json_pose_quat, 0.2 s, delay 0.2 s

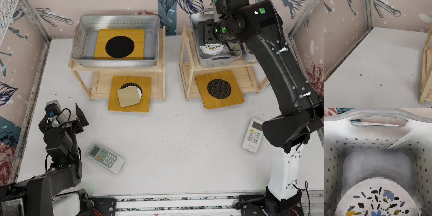R 495 -125 267, 60 5 -79, 9 -100 0, 81. L 312 389 109, 92 33 -21, 33 -94 -4, 93. Camera -23 50 808, 44 -1 -90, -2 -100 0
{"right": {"position": [0.495, -0.125, 0.267], "rotation": [0.014, -0.946, -0.042, -0.320], "gripper": 0.081}, "left": {"position": [0.312, 0.389, 0.109], "rotation": [0.122, -0.767, -0.117, -0.618], "gripper": 0.093}}

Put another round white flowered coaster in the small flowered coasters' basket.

{"right": {"position": [0.495, -0.125, 0.251], "rotation": [0.013, -0.954, -0.041, -0.297], "gripper": 0.079}, "left": {"rotation": [0.122, -0.767, -0.117, -0.619]}}
